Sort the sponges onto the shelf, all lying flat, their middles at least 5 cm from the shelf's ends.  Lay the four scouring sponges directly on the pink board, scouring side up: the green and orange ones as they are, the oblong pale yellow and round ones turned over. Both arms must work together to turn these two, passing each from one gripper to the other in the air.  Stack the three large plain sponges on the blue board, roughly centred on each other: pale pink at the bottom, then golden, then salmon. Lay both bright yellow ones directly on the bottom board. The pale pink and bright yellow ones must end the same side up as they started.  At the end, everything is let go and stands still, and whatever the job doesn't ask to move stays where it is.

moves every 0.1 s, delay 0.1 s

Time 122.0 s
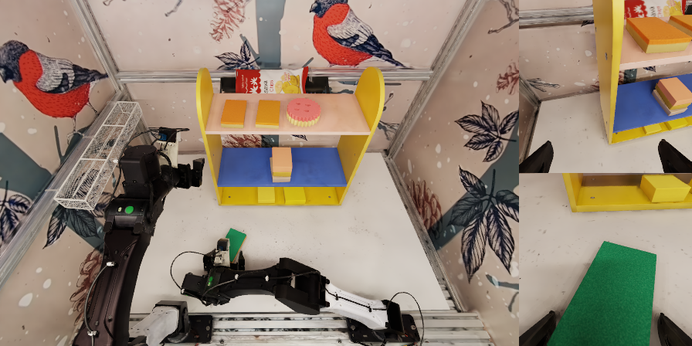C550 R472721345508548588600500491094 L451625372519537591598500480093

R500499505498501501460
R500500505498501501460
R500500505498501501460
R499500505498500501460
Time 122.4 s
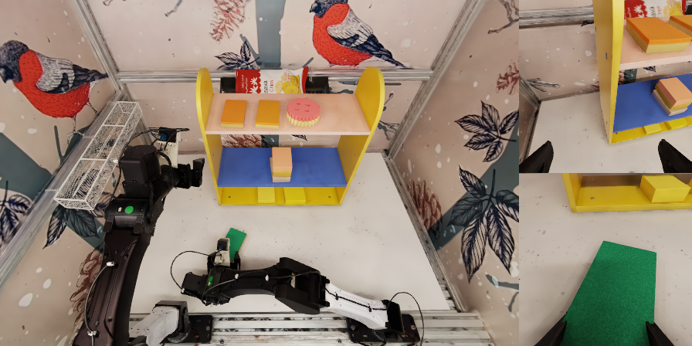C550 R473721346508548588600500490064 L451625372519537591598500480093

R499500505498500501460
R499500504
R499500502
hold
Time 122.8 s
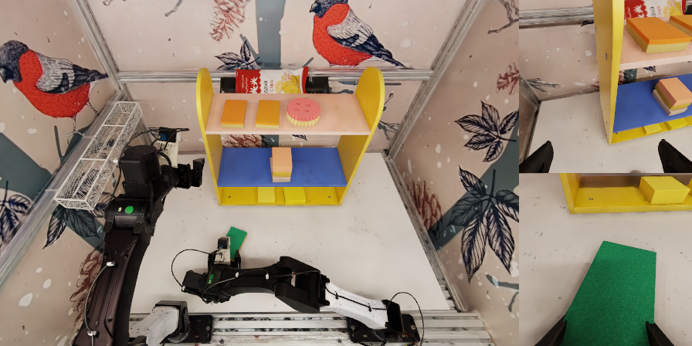C550 R473721347509548588599500490064 L451625372519537591598500480093

R498500499
R498500498
R499500498
hold
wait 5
